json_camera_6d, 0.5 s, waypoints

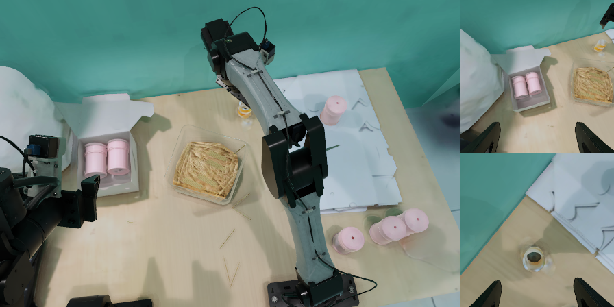R 45 -160 864, 27 8 96, 75 61 -26, 75. L -274 43 584, 4 -44 90, 99 12 2, 81. Camera 849, 0 -40 -92
{"right": {"position": [0.045, -0.160, 0.864], "rotation": [0.607, -0.789, -0.099, 0.749, 0.609, -0.260], "gripper": 0.075}, "left": {"position": [-0.274, 0.043, 0.584], "rotation": [0.118, -0.888, -0.444, 0.992, 0.124, 0.015], "gripper": 0.081}}

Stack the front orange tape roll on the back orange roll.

{"right": {"position": [0.126, -0.155, 0.741], "rotation": [0.393, -0.920, 0.002, 0.912, 0.389, -0.133], "gripper": 0.076}, "left": {"position": [-0.274, 0.043, 0.584], "rotation": [0.118, -0.888, -0.444, 0.992, 0.124, 0.016], "gripper": 0.082}}
